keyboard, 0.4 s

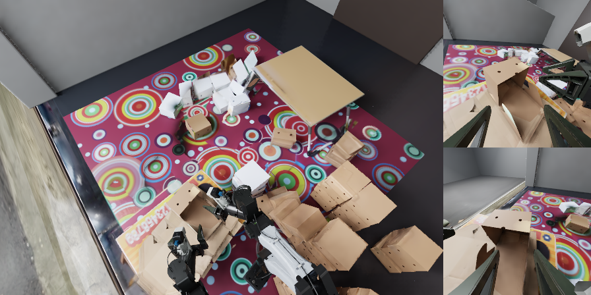R -51 895 286, -85 36 38, 42 4 91, 55. L -120 896 176, -3 27 96, 97 -22 9, 83. Camera 1260, 0 86 51, 100 0 0

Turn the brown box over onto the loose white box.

R> a2 f7 s7 k1 e4 j1 x7 L> d1
